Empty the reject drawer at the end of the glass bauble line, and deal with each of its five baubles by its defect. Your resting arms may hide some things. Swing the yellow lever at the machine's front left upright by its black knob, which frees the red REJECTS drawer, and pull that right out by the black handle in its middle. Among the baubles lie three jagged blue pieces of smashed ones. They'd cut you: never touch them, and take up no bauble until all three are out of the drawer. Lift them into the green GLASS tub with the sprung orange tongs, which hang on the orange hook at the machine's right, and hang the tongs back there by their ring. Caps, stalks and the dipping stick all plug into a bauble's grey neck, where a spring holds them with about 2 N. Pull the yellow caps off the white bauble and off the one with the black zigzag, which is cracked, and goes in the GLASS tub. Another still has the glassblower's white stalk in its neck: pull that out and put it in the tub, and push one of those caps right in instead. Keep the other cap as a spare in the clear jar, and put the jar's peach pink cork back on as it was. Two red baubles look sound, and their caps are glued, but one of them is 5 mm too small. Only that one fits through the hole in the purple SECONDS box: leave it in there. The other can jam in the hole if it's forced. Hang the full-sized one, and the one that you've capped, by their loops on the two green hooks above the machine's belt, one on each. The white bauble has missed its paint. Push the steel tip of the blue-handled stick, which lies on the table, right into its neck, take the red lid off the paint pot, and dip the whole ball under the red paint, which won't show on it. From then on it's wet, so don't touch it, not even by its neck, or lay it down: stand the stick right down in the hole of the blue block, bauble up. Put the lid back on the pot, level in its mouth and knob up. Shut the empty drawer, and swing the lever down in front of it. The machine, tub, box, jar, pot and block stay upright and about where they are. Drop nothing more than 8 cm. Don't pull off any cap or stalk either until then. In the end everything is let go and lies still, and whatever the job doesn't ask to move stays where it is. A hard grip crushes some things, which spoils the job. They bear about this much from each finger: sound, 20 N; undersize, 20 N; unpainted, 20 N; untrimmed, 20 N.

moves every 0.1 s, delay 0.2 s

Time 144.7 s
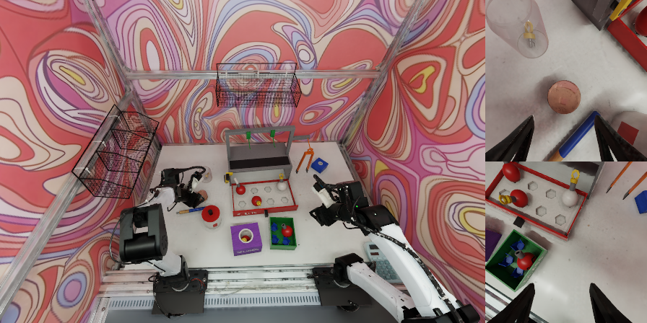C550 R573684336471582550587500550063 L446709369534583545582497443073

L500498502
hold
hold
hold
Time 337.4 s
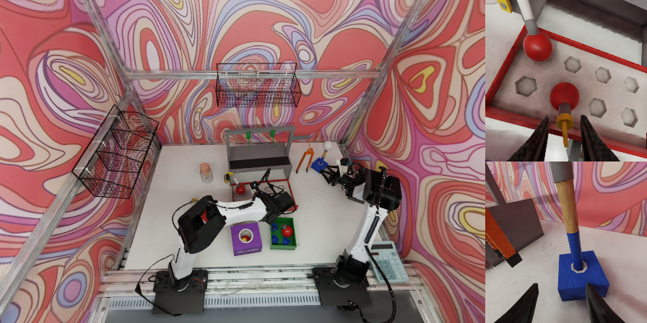C550 R608716411436515575577517562055 L519705357489576564592483536038

R501443496518495493500 L499500502
R501442496518495493500
R500443498519494493500
R500444501519494492500
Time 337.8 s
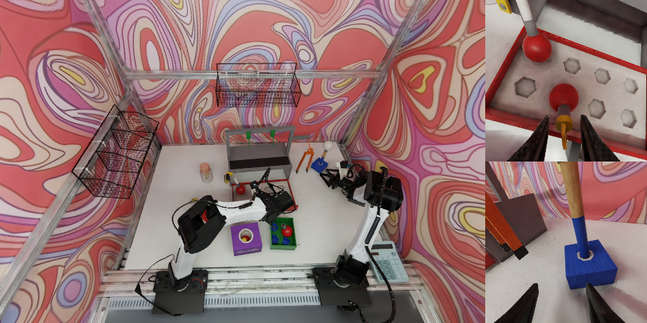C550 R607717407436517575576522561055 L519705358489576565592482536038

R500446503519494492500
R500446503519494492500
R500446504519494492500
R500447504519494492500
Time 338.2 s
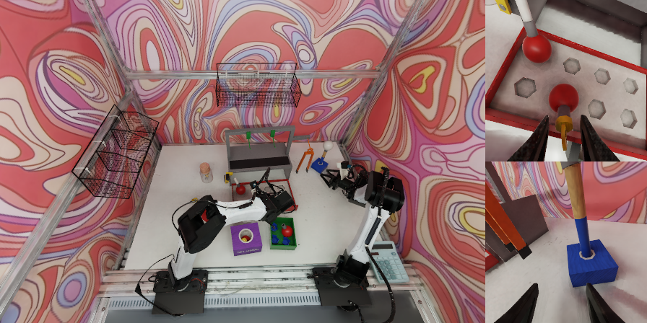C550 R607716407435516575576522561055 L519705358489576565592482536038

R501450504518495492500
R501460504515497493500
R502474504511498495500
R502487504506499497500
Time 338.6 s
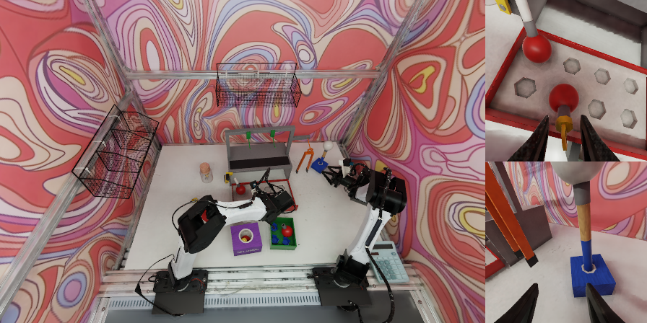C550 R607706407433511573574512566055 L519705358489576565592482536038

R501496503
hold
R501502501
R501502501
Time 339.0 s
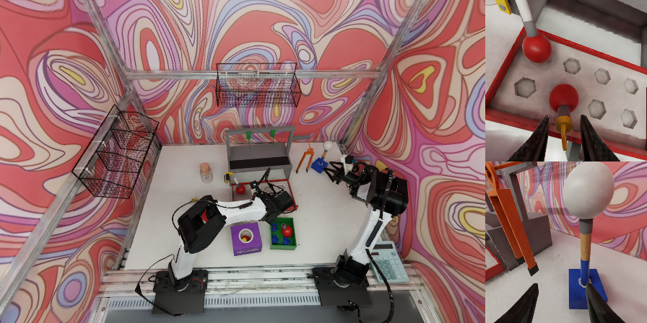C550 R608703408432508573573506568055 L519705358489576565592482536038

R501502501
R501502501
R501502501
R501502500
R500503500
R500503500
R501502500
R500502500 L500500500500500500495
L500499500500500500495
L500500500500500500495
L500500500500500500495
L500500500500500500495
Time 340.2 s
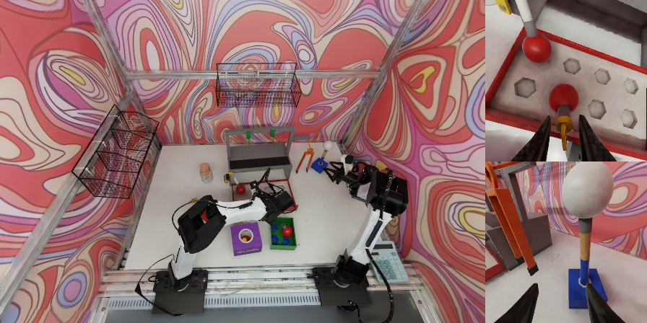C550 R608703408432508573573506568055 L519705358489576565592482536033

L500500500500500500495
L500499500500500500495
L500499500500500500495
L500499500500500500495
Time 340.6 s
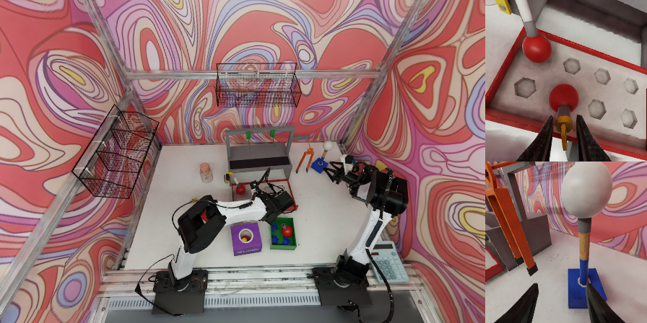C550 R608703408432508573574506567055 L519705358489576565592482536026

L500499500500500500495
L500499500500500500495
L500499500500500500495
L501499500500500500495
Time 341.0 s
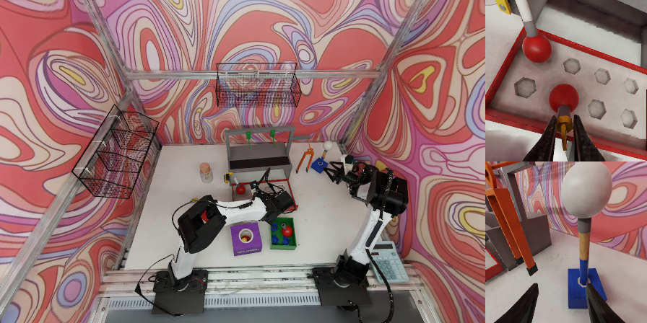C550 R608703408432508573574506567055 L519705358489576565592482536021

L501499500500500500495
L501499500500500500495
L501492501500500500508
L501485501
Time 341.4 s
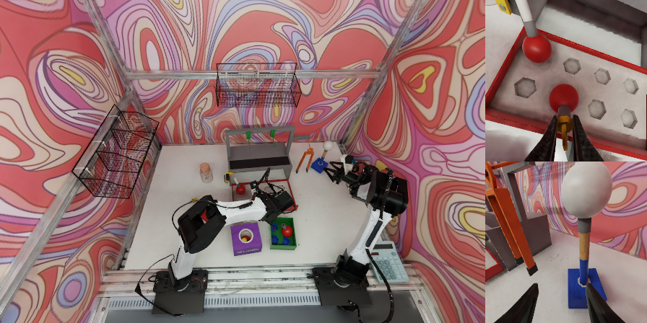C550 R608703408432508573574506567055 L519705358489576565592482536019

L501477501
L501470501
L500468500
L499468499
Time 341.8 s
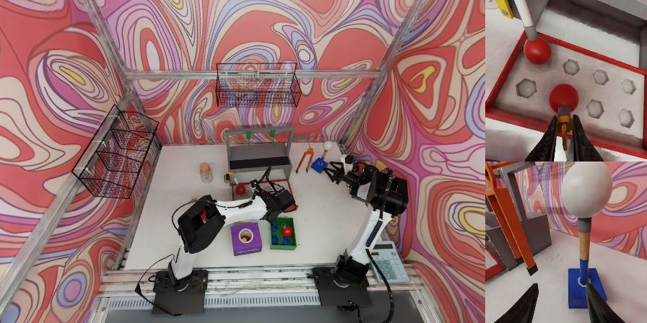C550 R608703408432509573574506567055 L519702358488576564592484536019

L498474499
L498478499
L499481499501500497500
L500481500502500496500
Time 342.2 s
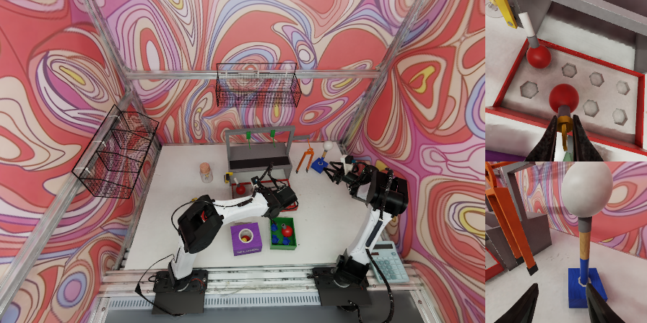C550 R608703408432509573574506567055 L519699358487576563592486536019

L501481501502500496500
L502481501502500495500
L502483501502500496500
L502490501501500497500
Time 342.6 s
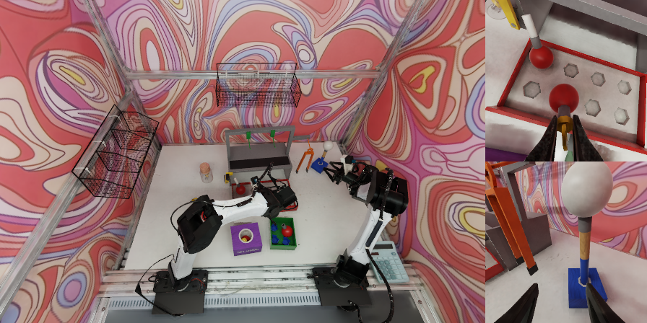C550 R608703408432509573574506567055 L518697358487576564592485536019

L501498500
L500503499
L500504499
L500503499
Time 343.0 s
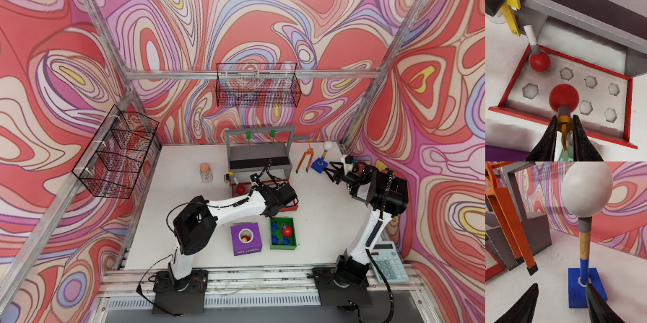C550 R608703408432509573574506567055 L519693358490575565592482536019

L500503499
L500503499
L500503499
L500503499
L500503499
L500503499
R490497492503499498500 L503501500499504501500
R480494485505497496500 L506499501498508501500
R472489478508496494500 L510496501498512501500
R466478478513495491500 L512493502498515500500
R463472478516494489500 L514489502498517499500
R472476485514495490500 L512489502499514499500
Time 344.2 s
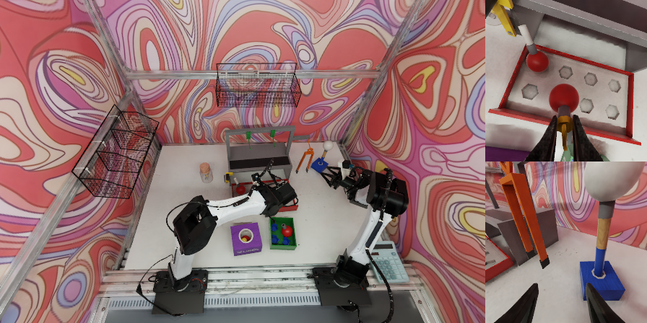C550 R601705400431509571572506569055 L520694358493577564595485529019

R474479484514496490506 L513488502499514499500
R473481482514496491506 L514489502499515499500
R466482476514495491500 L516487502499517498500
R472482483513496492500 L514485503500514497500
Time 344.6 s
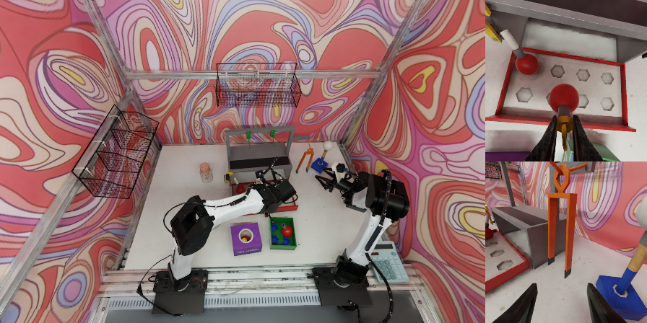C550 R593701394428508569568495573059 L522692359499578562598487518019

R473480484513496491500 L516483503500515496500
R473480483513496491500 L517482503500516497500
R467481478513495490500 L519481503500517497500
R473485482512496492500 L518481504501514496500
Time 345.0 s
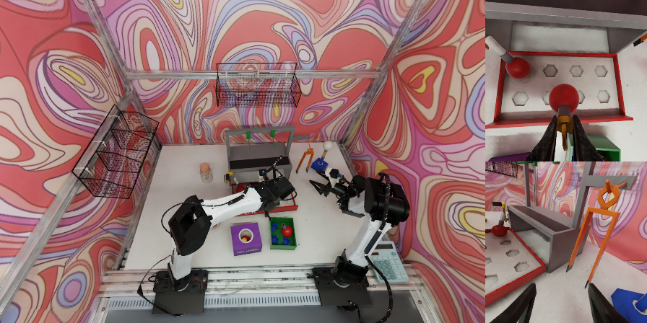C550 R583698387425507565564484575060 L525691359506580559599489505019

R473487482512497492505 L519479504501515495500
R473488481511497492505 L520479504500516495500
R467485477512496491500 L521476504500517495500
R474484483511497493500 L520477504501514494500
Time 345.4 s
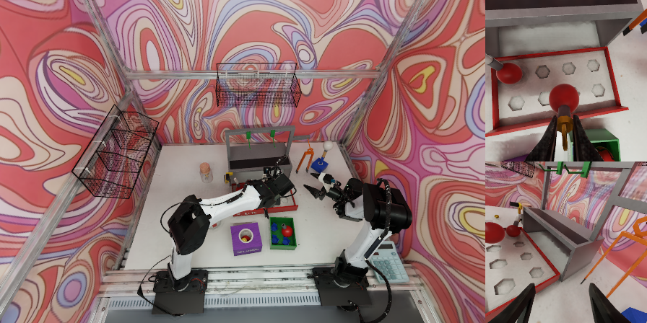C550 R574695380421507561558474577063 L527690359512582556599490492019

R475488483510497493500 L519480503501515495500
R473492481509497493500 L518482502500516496500
R469491478509497492500 L519480503500517496500
R475491483508498493500 L518481503500515496500
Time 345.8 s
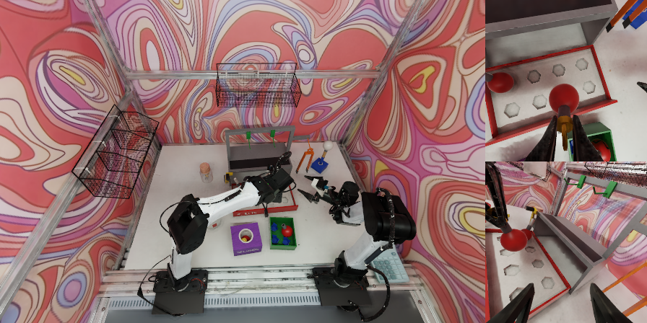C550 R564691372418506558551462577064 L531687360520583552597489480019

R481493487507499494500 L519484502499517497500
R485497490505500495500 L519488501499518498500
R485499490504499496500 L519490501498518499500
R488498493503500497500 L517496500498514500500
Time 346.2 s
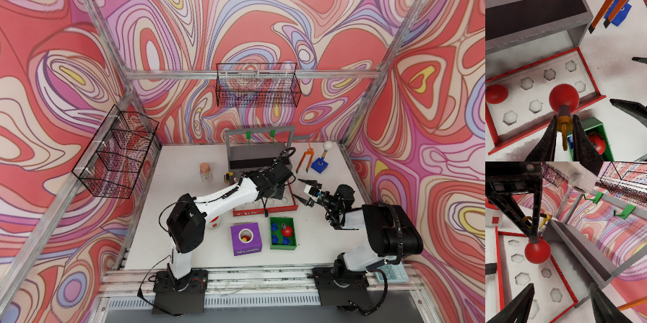C550 R556687366416506554545452575064 L534682361529582549593486467019

R494499498502501498500 L517499500498515500500
R498499500 L516500500498515500500
L516498501498515500500
L516496502498514499500
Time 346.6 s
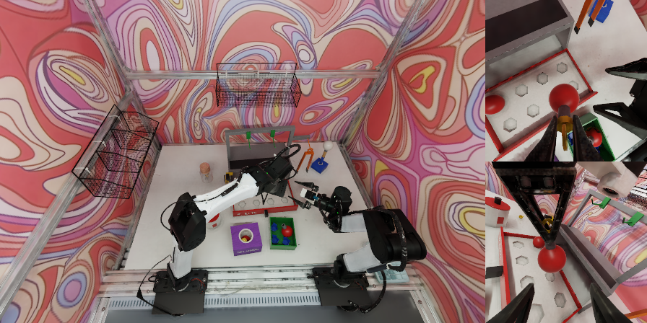C550 R552687363416507553543449574064 L537679361535583542588486454019

L515497501498512499500
L514498500498511499500
L514499500498512499500
L513499500498510499500
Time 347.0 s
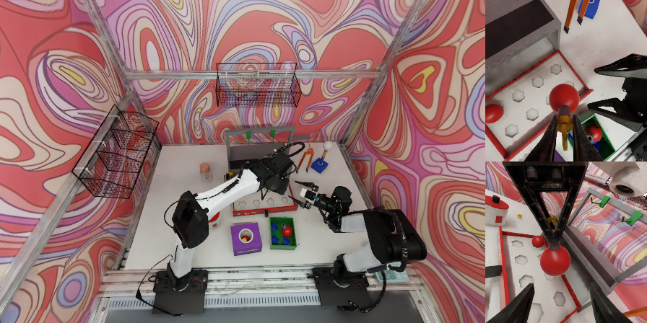C550 R553687364416507554543448574064 L539677362539584538583486446019

L511501500499508498500
L510502500499505498500
L509502500499504498500
L509502501500503498500
